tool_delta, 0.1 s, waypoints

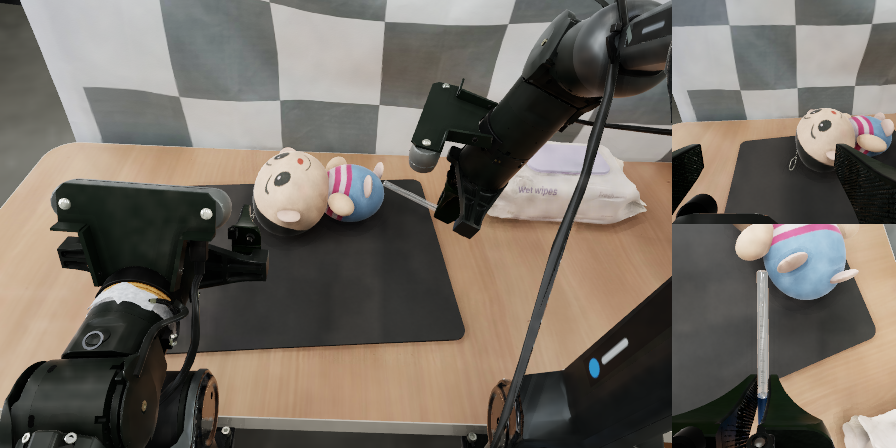R 136 379 422, -29 94 21, 33 -11 94, 7. L -137 314 338, 1 21 98, 100 6 -2, 100. Camera 467, 1 69 72, 100 -1 0

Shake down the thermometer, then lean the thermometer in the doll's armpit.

R515494513501515506493 L500500500500500500500
